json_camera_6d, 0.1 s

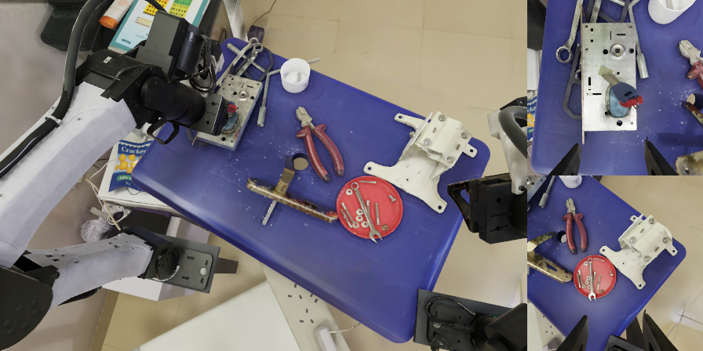R 274 15 411, -5 -22 97, 98 -17 1, 46. L -102 -115 599, 22 -4 97, 93 31 -20, 56. Camera 664, -10 -30 -95
{"right": {"position": [0.274, 0.015, 0.411], "rotation": [-0.168, -0.959, -0.230, 0.985, -0.175, 0.009], "gripper": 0.046}, "left": {"position": [-0.102, -0.115, 0.599], "rotation": [0.293, -0.951, -0.104, 0.930, 0.308, -0.202], "gripper": 0.056}}

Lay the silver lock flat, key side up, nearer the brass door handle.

{"right": {"position": [0.253, 0.023, 0.420], "rotation": [-0.149, -0.953, -0.263, 0.988, -0.154, -0.001], "gripper": 0.046}, "left": {"position": [-0.091, -0.109, 0.630], "rotation": [0.286, -0.954, -0.087, 0.935, 0.298, -0.191], "gripper": 0.055}}
